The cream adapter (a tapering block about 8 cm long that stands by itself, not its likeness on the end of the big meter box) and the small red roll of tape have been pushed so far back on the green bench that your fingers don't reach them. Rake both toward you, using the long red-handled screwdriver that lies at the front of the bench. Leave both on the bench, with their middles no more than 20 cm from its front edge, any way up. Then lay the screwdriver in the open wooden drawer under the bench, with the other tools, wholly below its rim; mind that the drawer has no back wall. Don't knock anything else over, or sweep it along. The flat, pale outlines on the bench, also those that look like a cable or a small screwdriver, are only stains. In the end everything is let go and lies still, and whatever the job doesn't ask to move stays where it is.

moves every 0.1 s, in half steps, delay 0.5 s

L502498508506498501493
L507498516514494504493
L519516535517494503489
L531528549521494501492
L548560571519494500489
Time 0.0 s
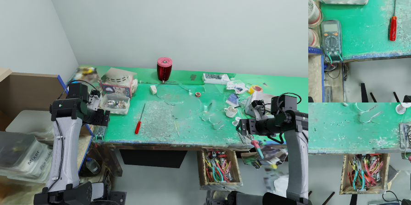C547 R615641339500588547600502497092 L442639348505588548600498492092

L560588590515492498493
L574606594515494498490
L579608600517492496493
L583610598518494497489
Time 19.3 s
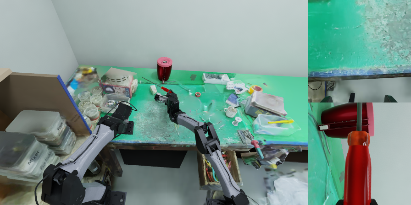C547 R539679445505502600505400501025 L468673358503587549600499494054

R536456494523520486490
R516452493522510495490
R505446491520506503490
R502442492519504507490
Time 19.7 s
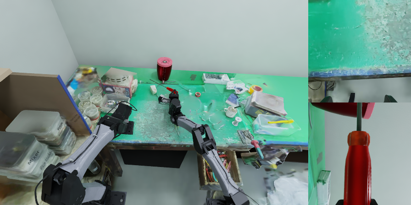C547 R550684449518488598477403493025 L468673358503587549600499494054

R502442492518504509490
R501442494520502510490
R501442494520502510490
R501444494520502510490
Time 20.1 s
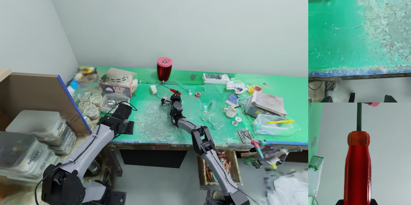C547 R554687449523485596467406493025 L468673358503587549600499494054

R502452492515502509490
R501470494510502506490
R499488497
R498492499
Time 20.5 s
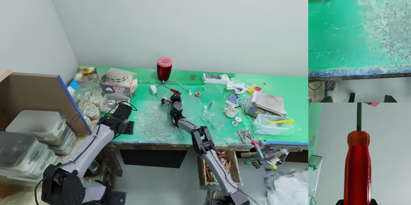C547 R554686449523484596466406492025 L468673358503587549600499494054

R500496500
hold
hold
hold
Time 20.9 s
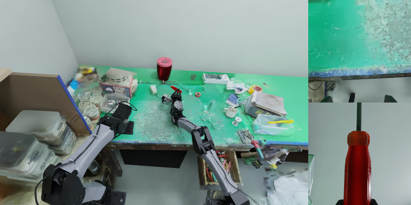C547 R555680449525478594469406486025 L468673358503587549600499494054

hold
R497514505492500498490
R495528509487500494490
R495544511477500491490
R495560516470500488490
R495574516463500484490
R496582514461500483490
R493576515463496484490
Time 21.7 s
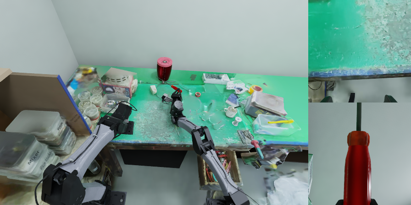C547 R555680449525477594470406485025 L468673358503587549600499494054

R489568514467492485490
R485552517475482487490
R479538520483472490490
R474522524491460492490
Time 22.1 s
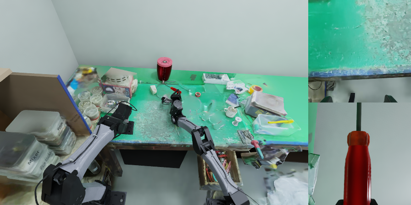C547 R554686450524486596465406495025 L468673358503587549600499494054

R471512524495454492490
R461512521495446492490
R448512515494438494490
R433514506494434494490
